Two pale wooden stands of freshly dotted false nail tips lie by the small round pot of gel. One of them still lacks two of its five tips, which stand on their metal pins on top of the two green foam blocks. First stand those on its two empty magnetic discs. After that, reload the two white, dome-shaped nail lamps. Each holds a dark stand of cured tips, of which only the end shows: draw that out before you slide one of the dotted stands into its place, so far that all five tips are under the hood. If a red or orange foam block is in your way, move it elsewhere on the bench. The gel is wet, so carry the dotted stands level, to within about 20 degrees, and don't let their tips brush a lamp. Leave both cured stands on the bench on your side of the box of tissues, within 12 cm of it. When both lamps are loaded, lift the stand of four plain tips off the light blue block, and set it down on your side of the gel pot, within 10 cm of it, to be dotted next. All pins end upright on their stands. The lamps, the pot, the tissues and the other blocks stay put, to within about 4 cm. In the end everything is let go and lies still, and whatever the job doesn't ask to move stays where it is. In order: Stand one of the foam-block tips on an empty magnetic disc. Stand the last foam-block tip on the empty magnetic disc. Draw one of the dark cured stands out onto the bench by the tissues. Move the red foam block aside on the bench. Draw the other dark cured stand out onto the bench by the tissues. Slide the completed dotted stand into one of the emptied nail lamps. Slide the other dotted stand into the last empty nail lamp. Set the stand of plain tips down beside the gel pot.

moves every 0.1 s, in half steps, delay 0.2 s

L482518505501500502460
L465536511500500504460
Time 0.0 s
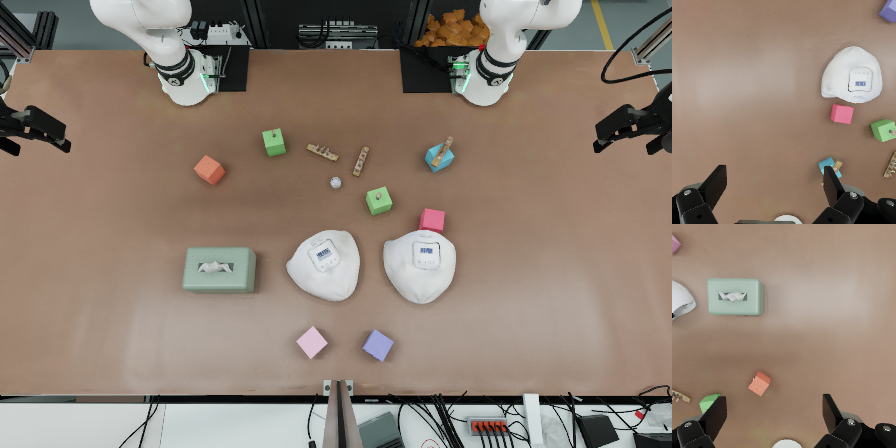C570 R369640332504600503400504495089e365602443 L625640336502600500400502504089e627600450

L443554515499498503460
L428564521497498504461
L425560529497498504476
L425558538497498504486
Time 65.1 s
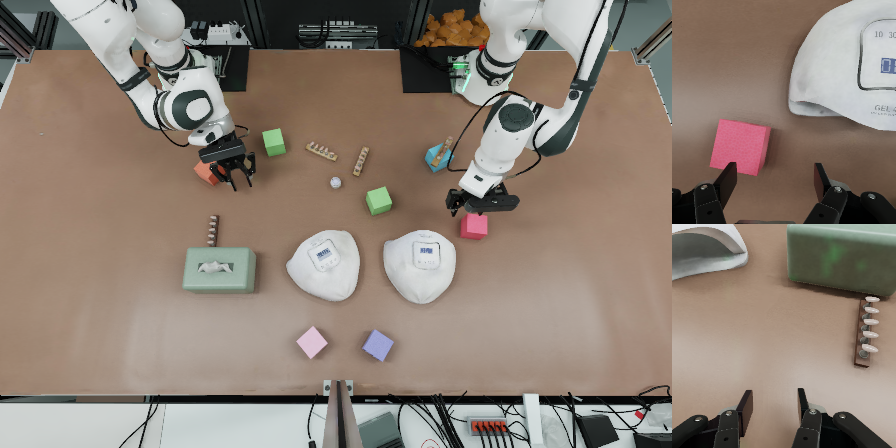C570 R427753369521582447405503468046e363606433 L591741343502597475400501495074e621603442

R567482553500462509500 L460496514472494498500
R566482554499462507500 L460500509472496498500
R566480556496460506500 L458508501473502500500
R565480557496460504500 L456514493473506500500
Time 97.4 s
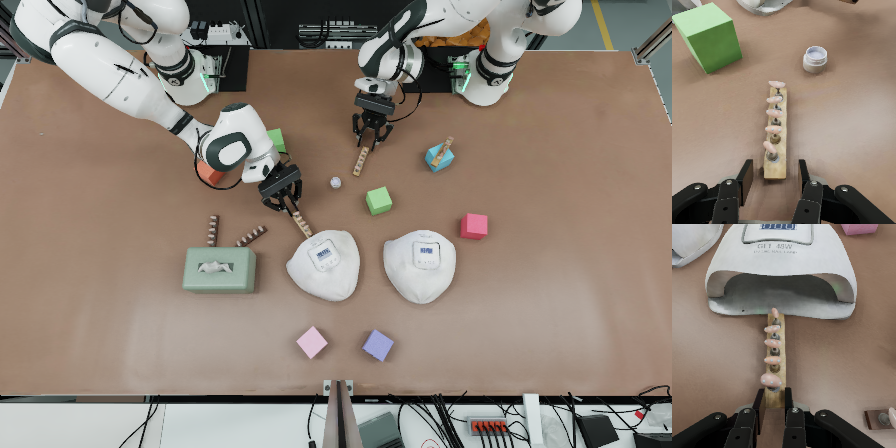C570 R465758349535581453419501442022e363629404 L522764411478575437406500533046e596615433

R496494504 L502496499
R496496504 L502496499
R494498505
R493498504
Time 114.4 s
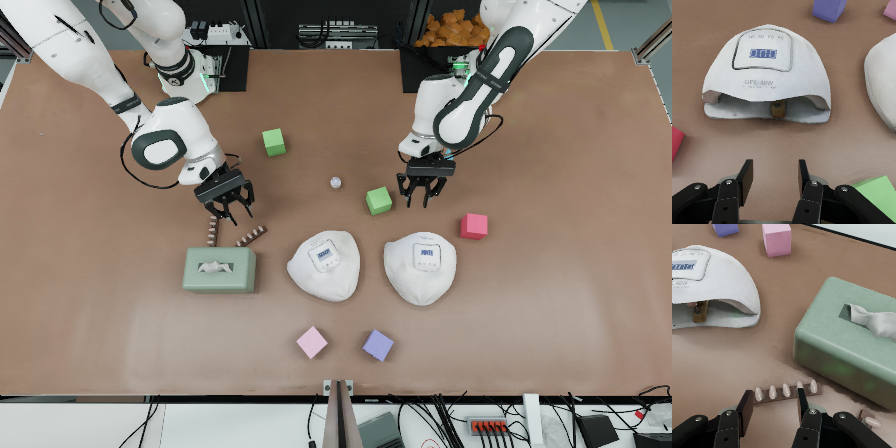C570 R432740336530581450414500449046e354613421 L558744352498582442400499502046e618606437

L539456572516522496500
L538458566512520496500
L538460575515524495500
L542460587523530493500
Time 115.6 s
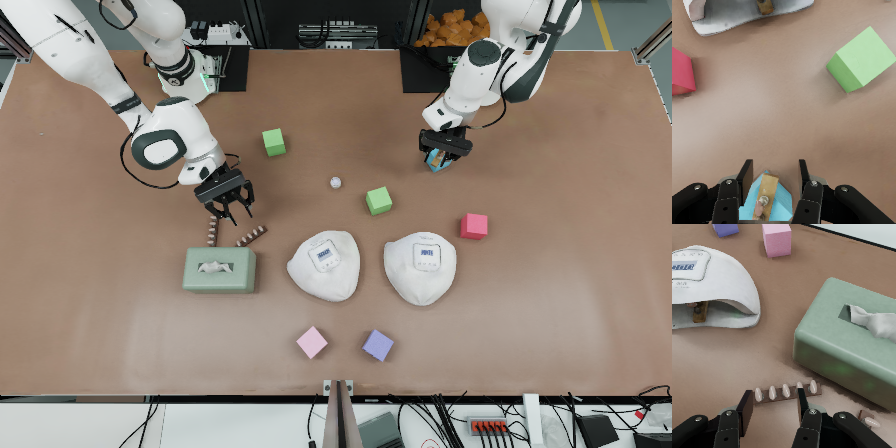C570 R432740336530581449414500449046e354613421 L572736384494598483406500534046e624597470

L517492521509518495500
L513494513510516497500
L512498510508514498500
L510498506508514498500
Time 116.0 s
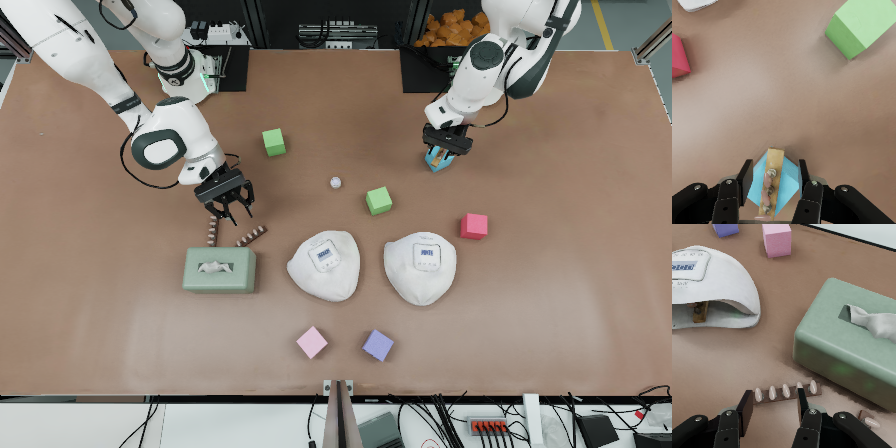C570 R432740336530581449414500449046e354613421 L575737390497600492409501541046e626597472

L509498504507512496500
L506502504507512496500
L505502502507512496500
L503500496506512499500
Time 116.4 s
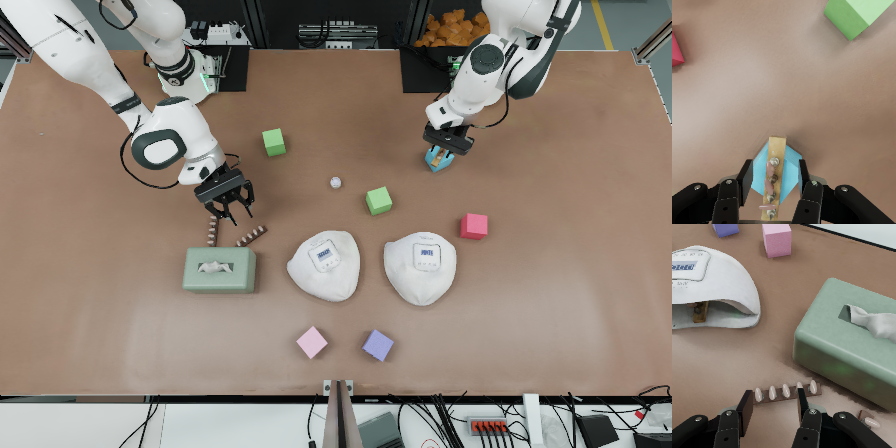C570 R432740336530581449414500449046e354613421 L577738393499600497411501545046e627597472

L500500491504510500500
L498498487503508501500
L495498487
L495498485
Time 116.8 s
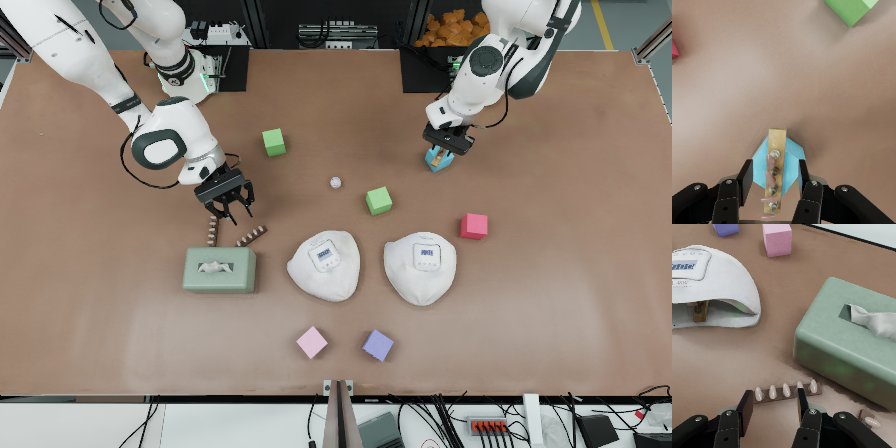C570 R432740336530581450414500449046e354613421 L578738394501600499412501547046e627597472

L495498485
L495498487
L495500491
L498502496
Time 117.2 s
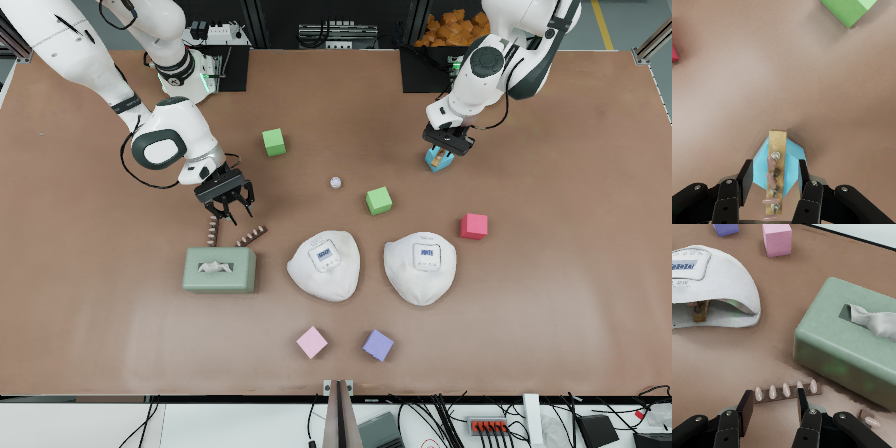C570 R432740336530581449414500449046e354613421 L578738393500600500413500549046e627597472

hold
hold
hold
hold
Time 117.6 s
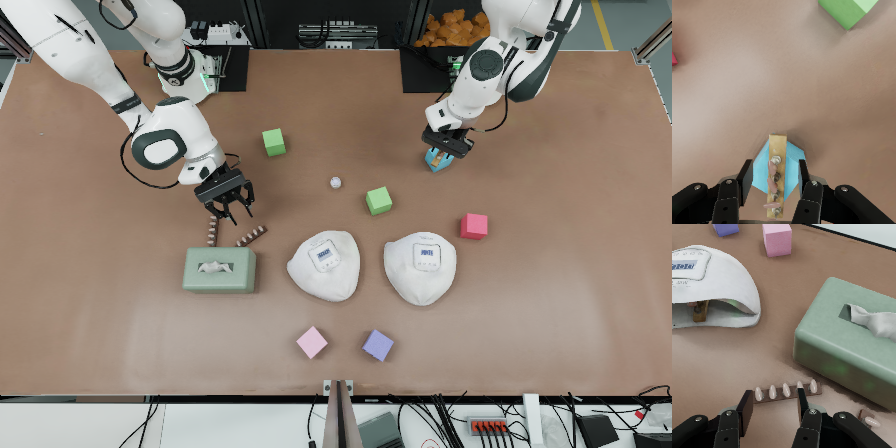C570 R432740336530581449414500449046e354613421 L578738392500600500413500550046e626597470

hold
L498518496
L495534491498504501500
L495538489
L494544488
L493544486498504501500
L495540485
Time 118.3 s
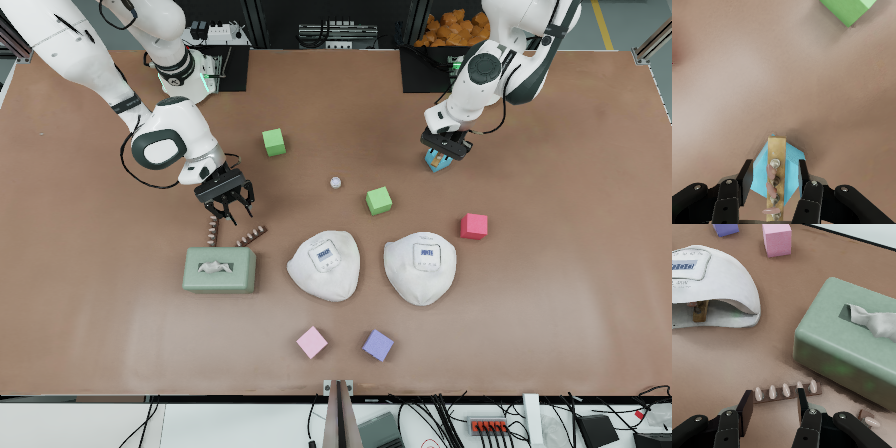C570 R432740336530581449414500449046e354613421 L577741392500600501414500551046e624597468

L494534483
L495524485496504500500
L497520486
L497520486
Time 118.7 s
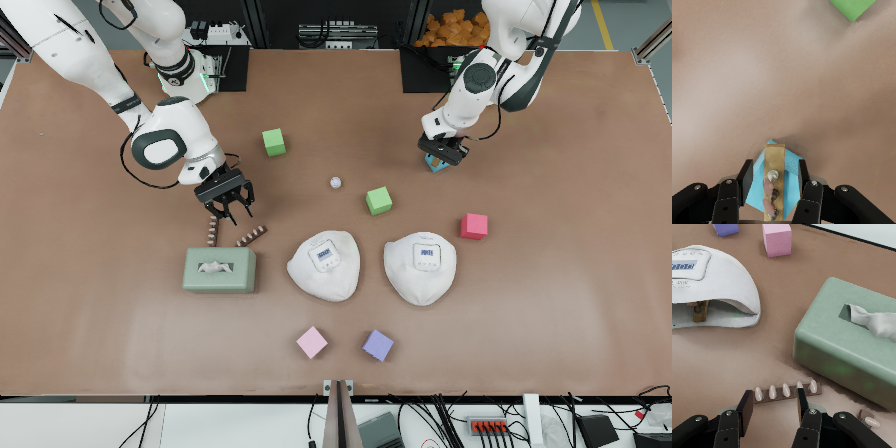C570 R432740336530581449414500449046e354613421 L577746392500600502414499552046e622598462

L498520487
L498522487
L498518487
L501514488
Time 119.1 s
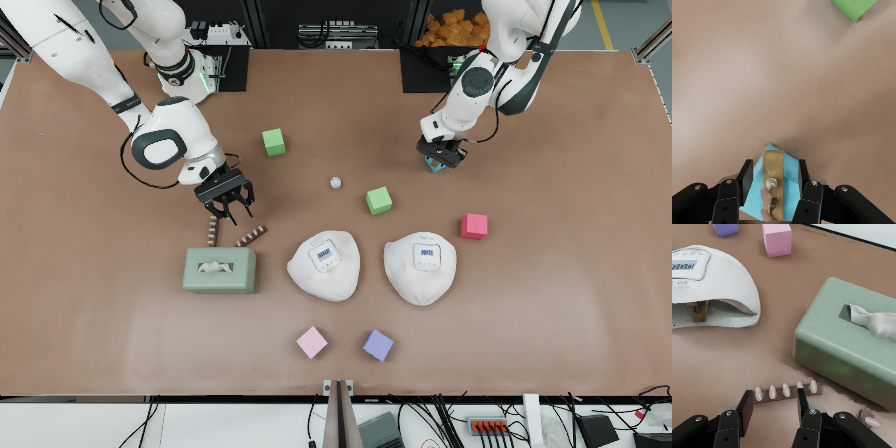C570 R432740336530581449414500449046e354613421 L576749392500600502415499552046e620598460

L501508488
L501504488496504500500
L501504488496504500500
L501504488
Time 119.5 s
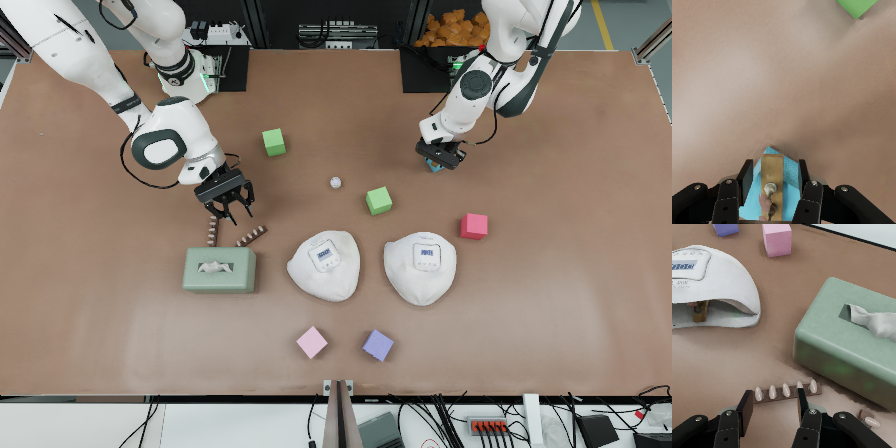C570 R432740336530581449414500449046e354613421 L576750391500600502415499552046e619599458

L502504490
L504504494
L503502496
L504500498
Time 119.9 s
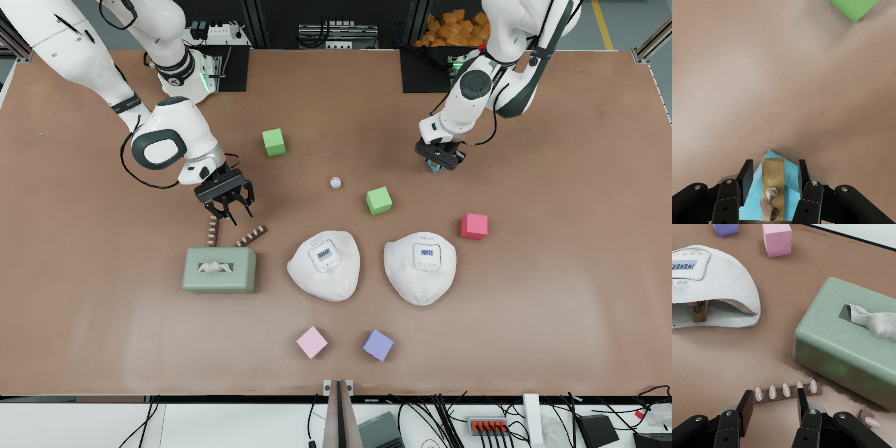C570 R432740336530581449414500449046e354613421 L576750390500600501416500554046e619599458

hold
hold
hold
L500498500498498501460
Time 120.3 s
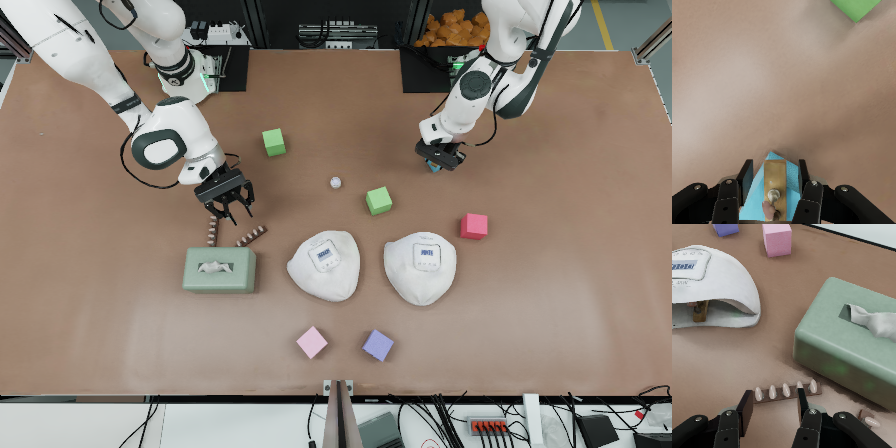C570 R432740336530581449414500449046e354613421 L576751390500600500416500554046e619599457

L498498501498498501460
L499500503500498500460
L500500504500498500472
L500500504500498500479
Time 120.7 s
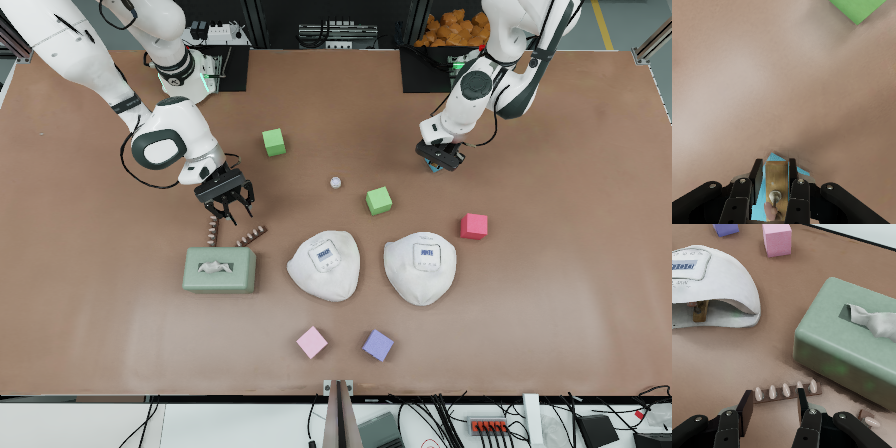C570 R432740336530581449414500449046e354613421 L576751390500600500416500554025e619599457

L500500504500500500479
L500500504500500500479
L500500504
L500500504
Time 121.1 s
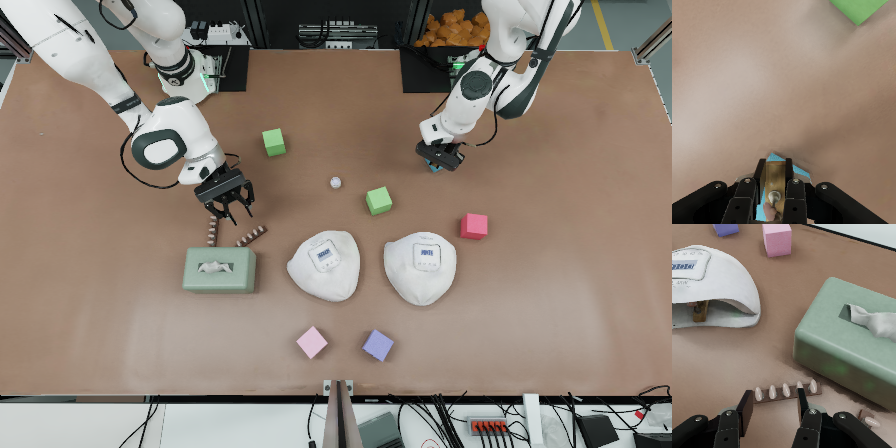C570 R432740336530581449414500449046e354613421 L576751390500600500415500553021e619599457

L500500504
hold
L490476503
L479452502500504500490
L451446500500508500490
L426442499500512500490
L411448500502514499490
L401456503502516499490
L399462504504518498490
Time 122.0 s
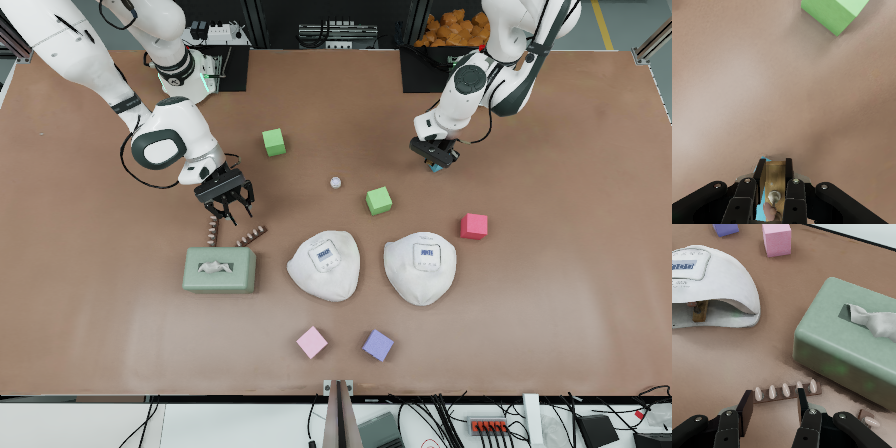C570 R432740336530581449414500449046e354613421 L570747390500600499418501557021e619599459

L397468500504518498490
L423480499505512497490
L421490495505512497490
L417496495505514497490
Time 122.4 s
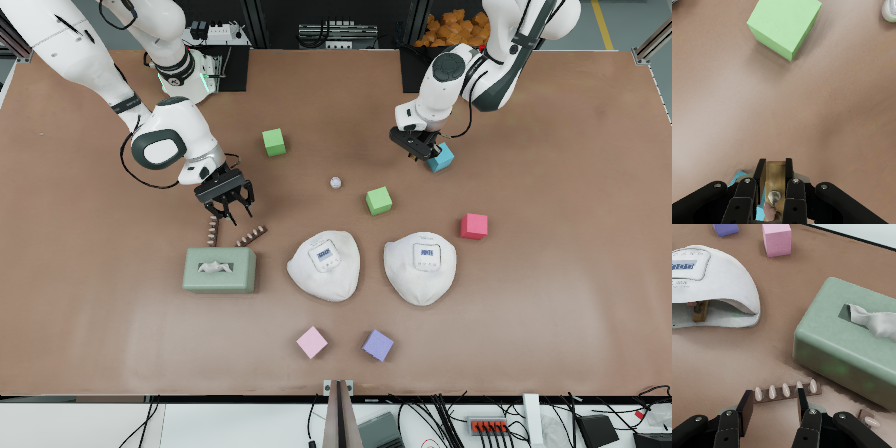C570 R432740336530581449414500449046e354613421 L556741390499600497423501564021e617599460

L403496495505516497490
L419498496505512497490
L417502495504512496490
L413506492504514496490
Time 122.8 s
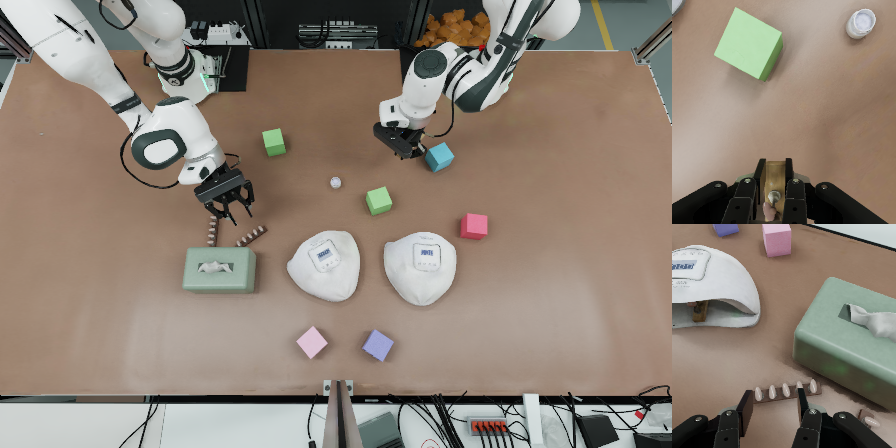C570 R432740336530581449414500449046e354613421 L545739391498600497427500569021e613600457

L402508493504516496490
L419506494504512496490
L417514495506514495490
L414518494504514496490
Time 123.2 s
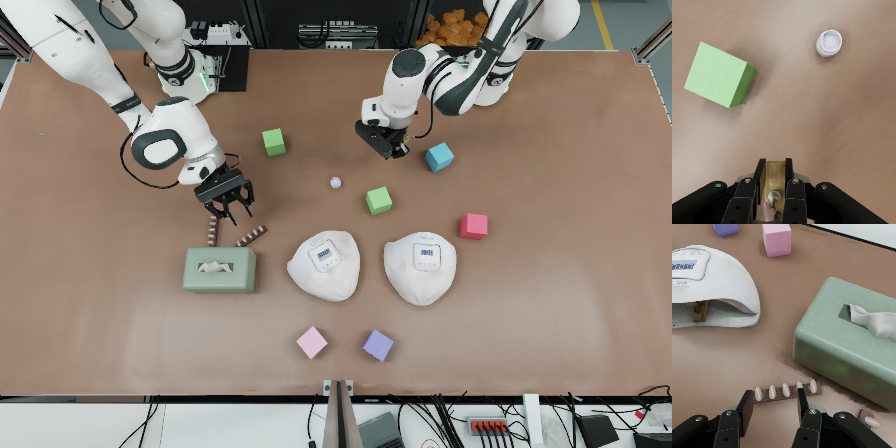C570 R432740336530581449414500449046e354613421 L534739390498600497432501574021e608602453

L404522492504516496490
L420518493504512496490
L419524494504512496490
L416530493504514496490
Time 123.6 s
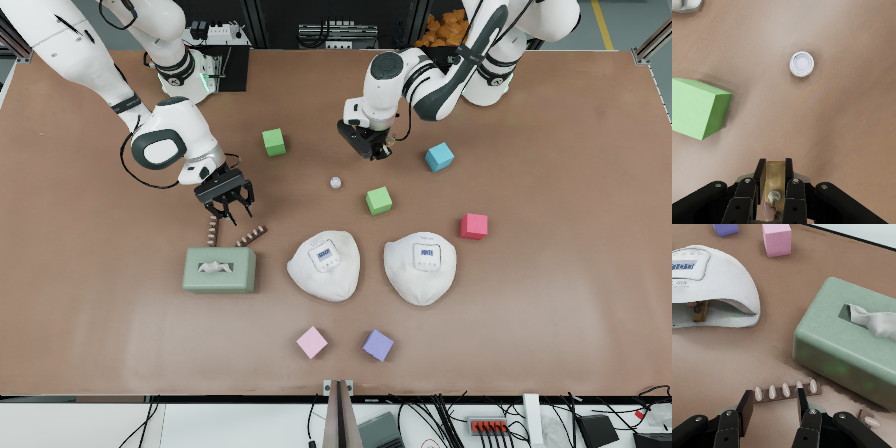C570 R432740336530581449414500449046e354613421 L523741390498600498438500578021e603605447

L407534493504516494490
L425528493504512494490
L420532493504512494490
L418536492503512496490
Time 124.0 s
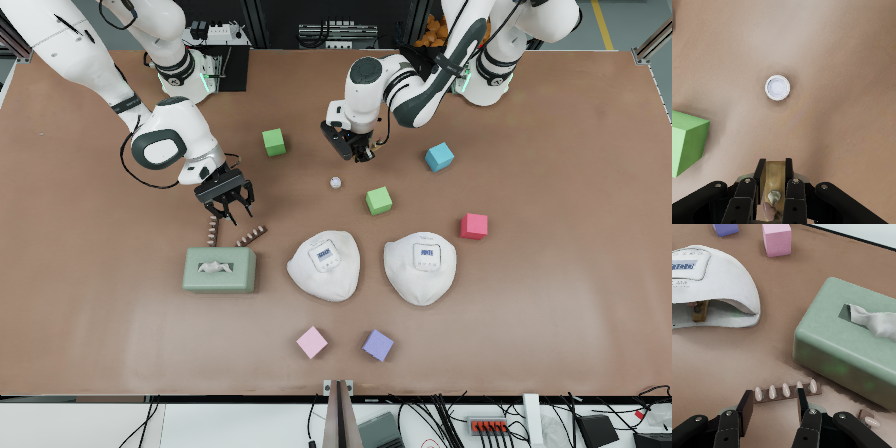C570 R432740336530581449414500449046e354613421 L512745390498600498443500582021e596610442

L408540491503514496490
L427532492502512495490
L425538493502512495490
L427540492502512495490
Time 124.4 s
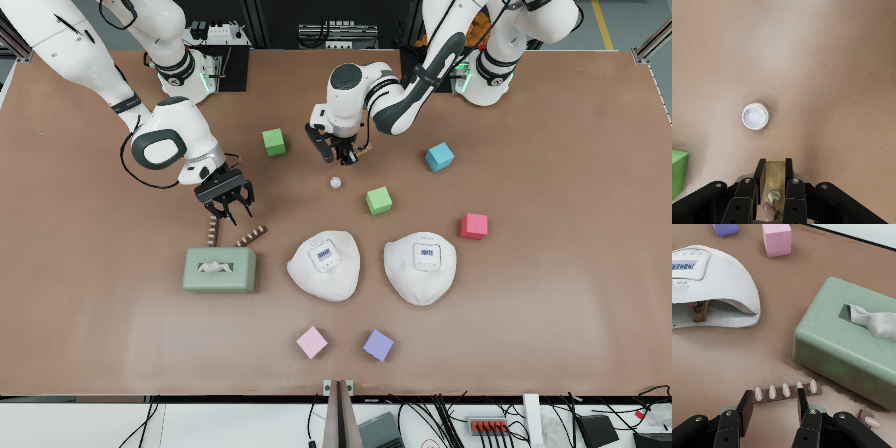C570 R432740336530581449414500449046e354613421 L501749390498600499448500585021e589616438

L428540491502512495490
L442534491502510495490
L455536491502508495490
L467536492502508495490
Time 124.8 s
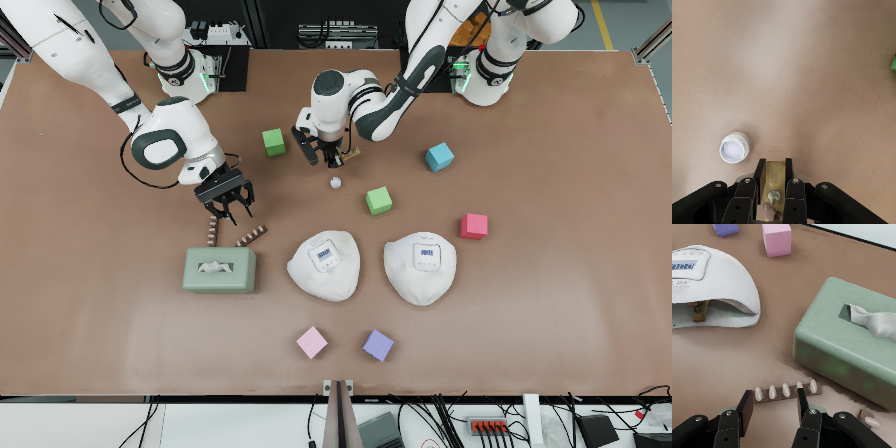C570 R432740336530581449414500449046e354613421 L492754391498600499452500588021e583622434

L475536490502508495490
L480532492502506495490
L482524491502506495490
L487522491500506496490
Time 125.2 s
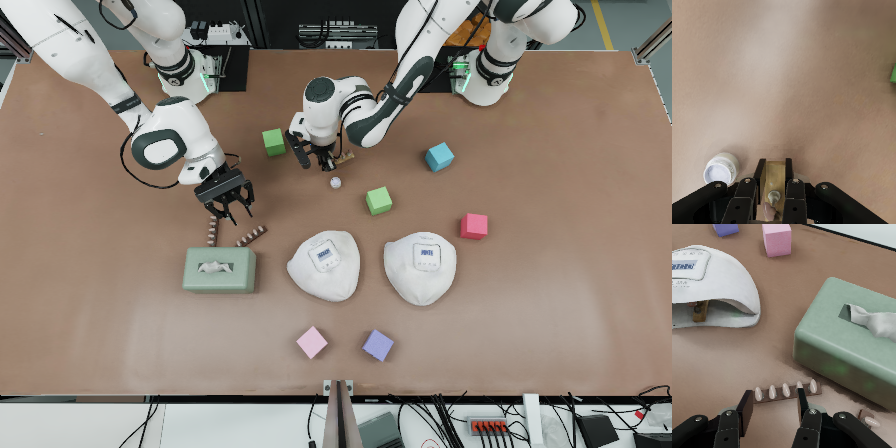C570 R432740336530581449414500449046e354613421 L487759390498600500454499589021e579627432

L489520492500506496490
L492522493500506496490
L492524493500506496490
L489522492498506496490
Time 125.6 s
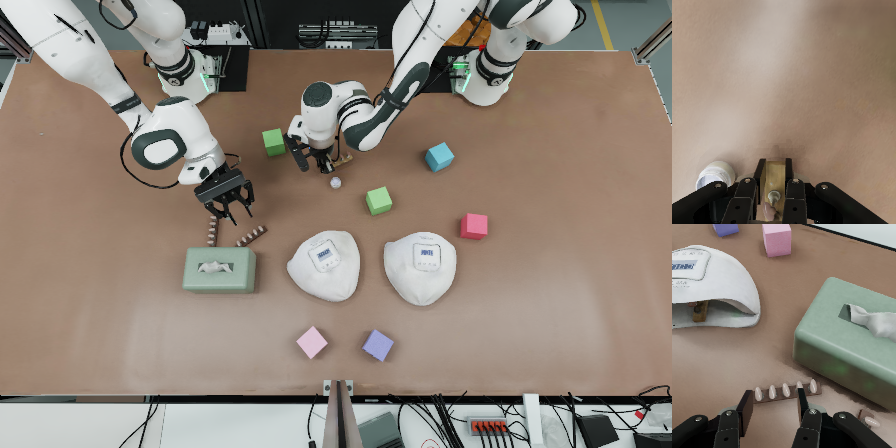C570 R432740336530581449414500449046e354613421 L486762390498600500454499589021e578629431

L489518492498506496490
L488512490
L490508489
L490506489
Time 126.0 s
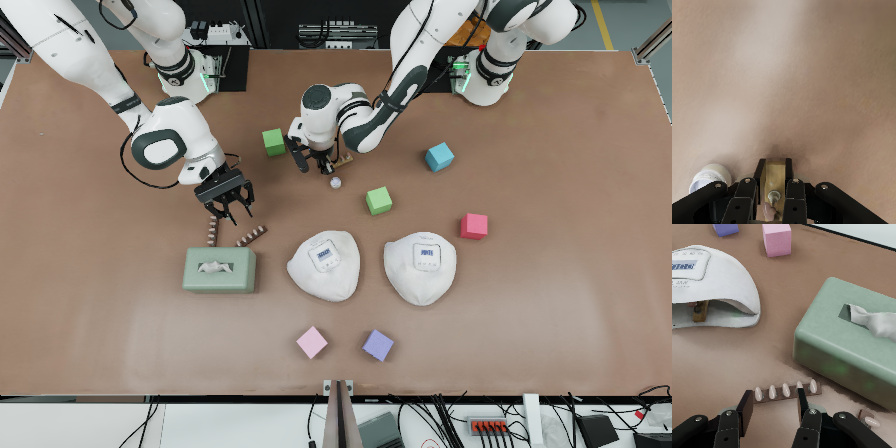C570 R432740336530581449414500449046e354613421 L487764391499600501455499589021e577630430

L492506488
L493506490
L495506494
L499504498
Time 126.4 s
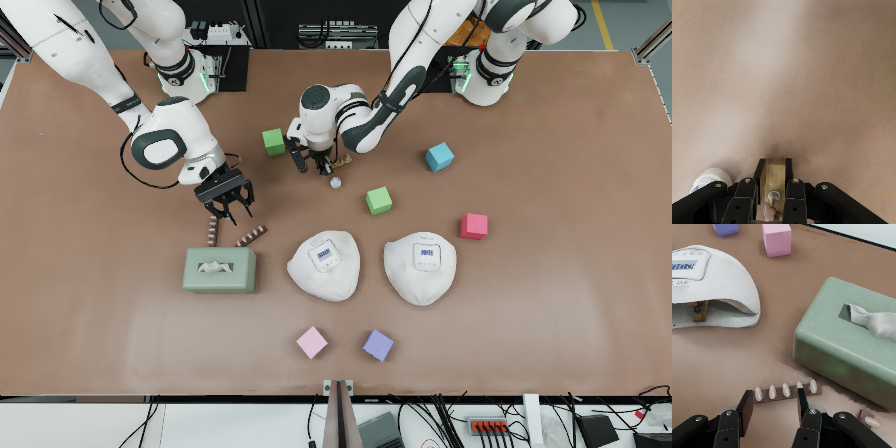C570 R432740336530581449414500449046e354613421 L486764390499600500455500589021e576631430

hold
L504498500
L504498500
L503498501
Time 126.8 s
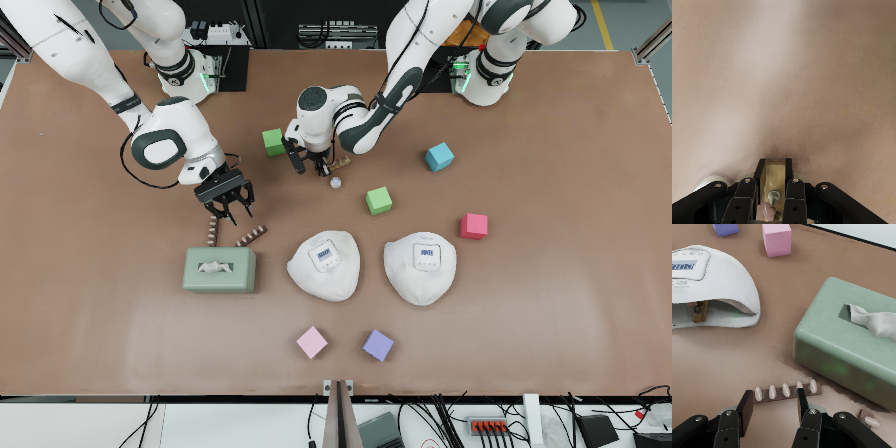C570 R432740336530581449414500449046e354613421 L485765389500600499457501590021e575632431

hold
hold
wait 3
L501498502500498500525
L501498502500498500525
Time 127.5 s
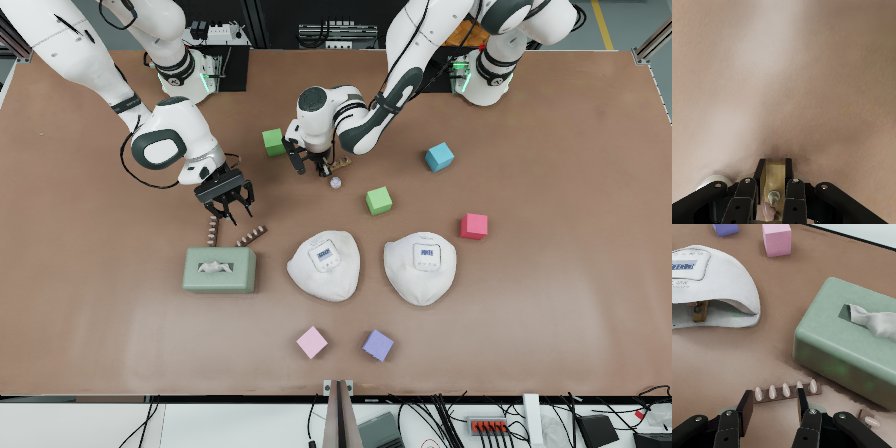C570 R432740336530581449414500449046e354613421 L485765389500600499457501590021e575632431

L501498502500498500525
L501498502500498500516
hold
hold
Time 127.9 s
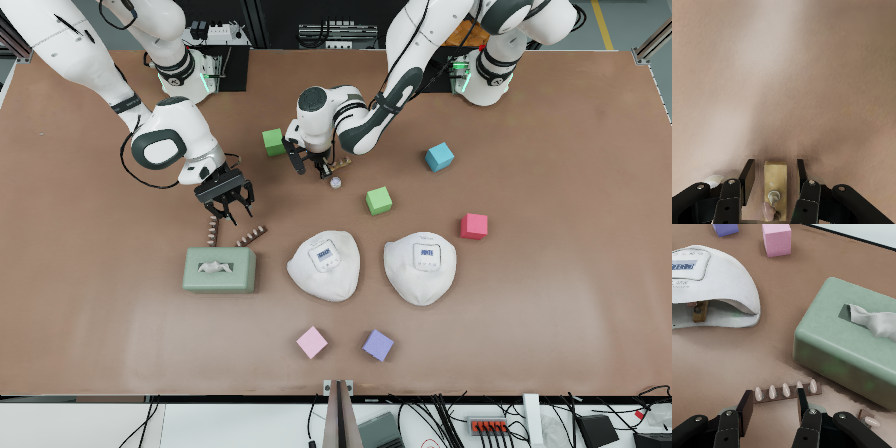C570 R432740336530581449414500449046e354613421 L485765389500600499457501590044e575632431

hold
hold
hold
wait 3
L501472502
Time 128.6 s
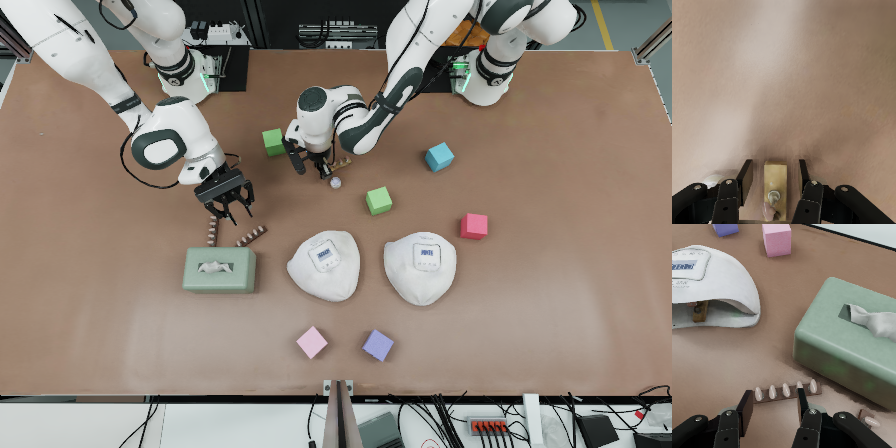C570 R432740336530581449414500449046e354613421 L485765389500600499456501590046e575632431

L501444502
L516408510
L529380517
L565376535
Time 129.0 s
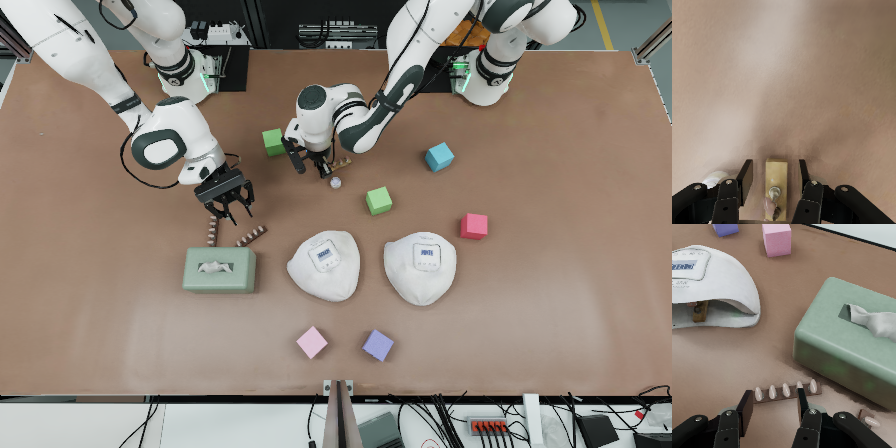C570 R432740336530581449414500449046e354613421 L485762389500600499456501590046e576630432

L599384549
L626398559
L642406563
L612436549503506501500
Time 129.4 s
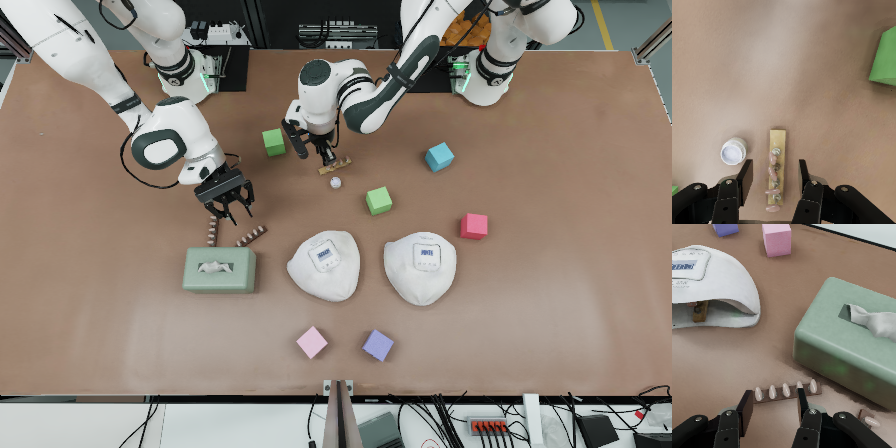C570 R432740336530581449414500449046e354613421 L490745392500600499454501589046e584620438

L577464533501506502500
L545488518501506502500
L520504508501506502500
L508508503501506502500
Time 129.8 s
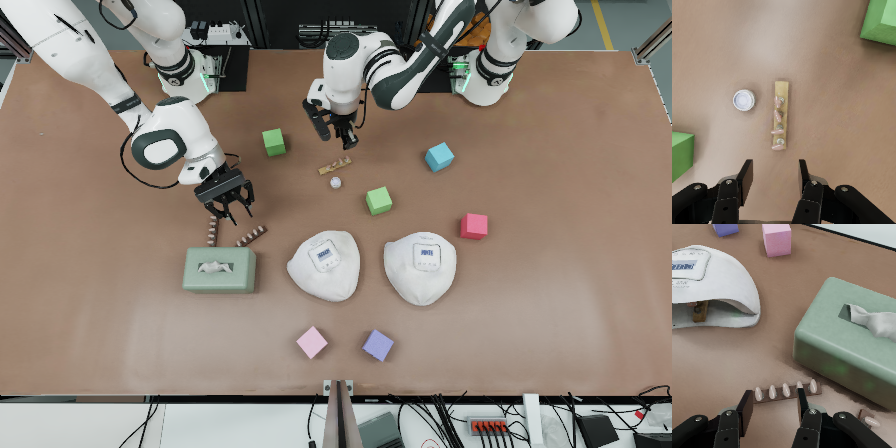C570 R432740336530581449414500449046e354613421 L504734398501600499454501589046e595609446

L503506501502506504500
L502504499
hold
hold
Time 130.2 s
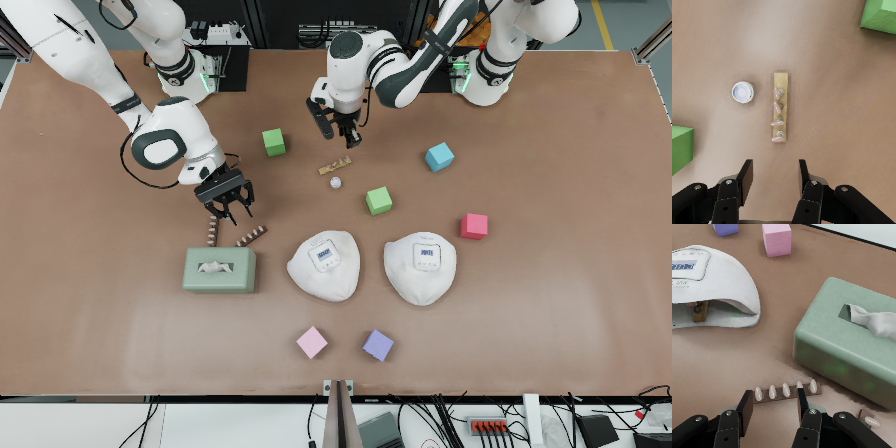C570 R432740336530581449414500449046e354613421 L506735399501600500456501590046e597608447

hold
hold
hold
hold
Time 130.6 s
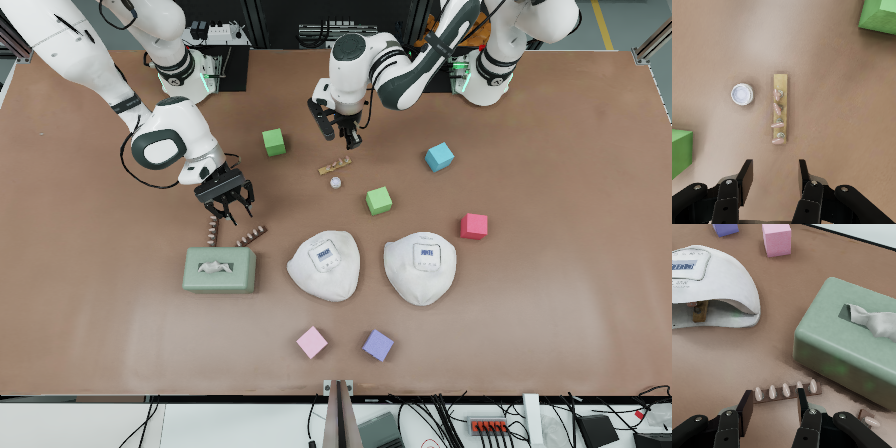C570 R432740336530581449414500449046e354613421 L506735399500600500457500590046e597608446

hold
hold
hold
hold
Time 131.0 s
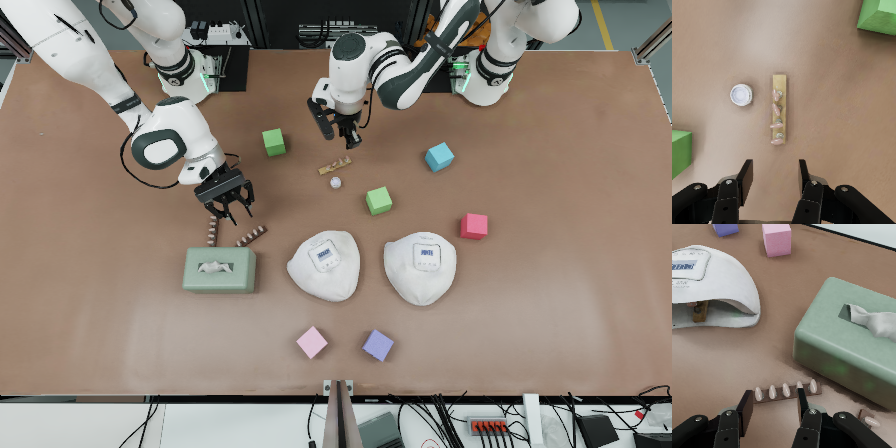C570 R432740336530581449414500449046e354613421 L505735399500600500457500590046e597608447

hold
hold
hold
hold
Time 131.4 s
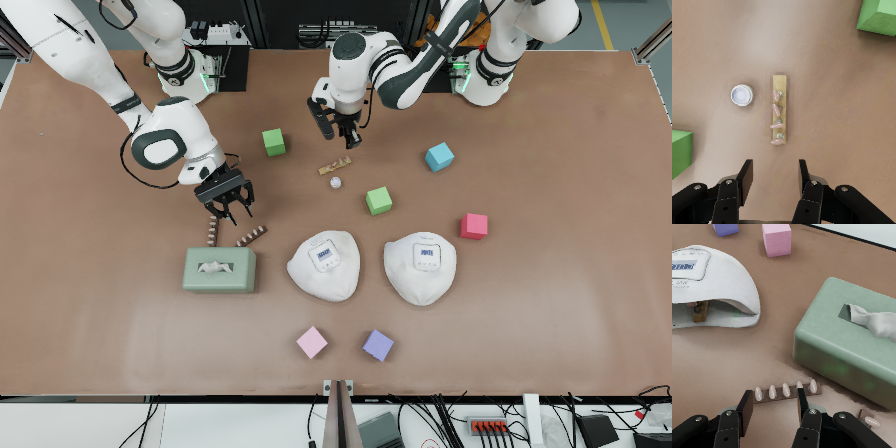C570 R432740336530581449414500449046e354613421 L505735399500600500457500590046e597608447

hold
hold
hold
hold
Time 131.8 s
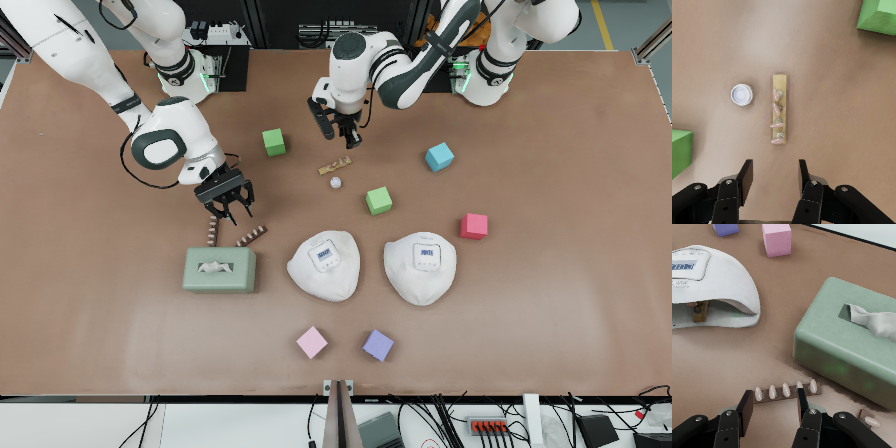C570 R432740336530581449414500449046e354613421 L506735399500600500457500590046e597607447

done
